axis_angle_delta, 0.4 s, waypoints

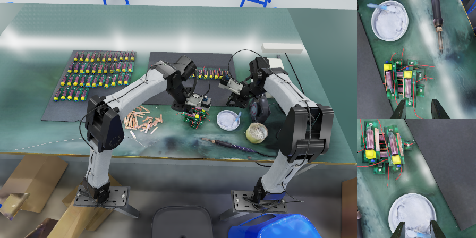R 390 -208 135, 21 46 -87, 91 -41 1, 29. L 321 -37 164, 0 -45 -89, -92 36 -18, 29. Camera -131 3 836, 52 2 -86, 3 -100 0

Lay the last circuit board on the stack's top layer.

right position: -0.1 0.0 0.0; rotation: 0.67 -0.74 -0.08 0.6; gripper: 3.0
left position: -0.1 0.4 -0.8; rotation: 0.19 0.92 0.34 1.4; gripper: 3.0
